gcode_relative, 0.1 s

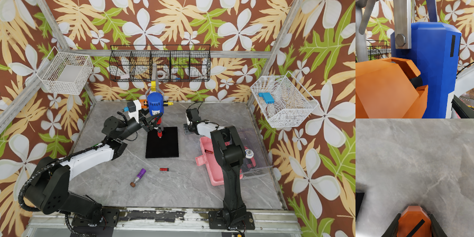R 500 -133 18, 55 14 -82, 26 -97 1, 36. L 351 30 352, 50 -82 29, -85 -53 -1, 62. Camera -127 -66 871, 64 1 -77, 2 -100 0

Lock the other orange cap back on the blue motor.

T1 G91 G1 X-1.3 Y-0.4 Z9.5 A-0.1 B0.4 C0.0 S23.8
T2 G91 G1 X0.0 Y0.0 Z0.0 A0.0 B0.0 C0.0 S49.9
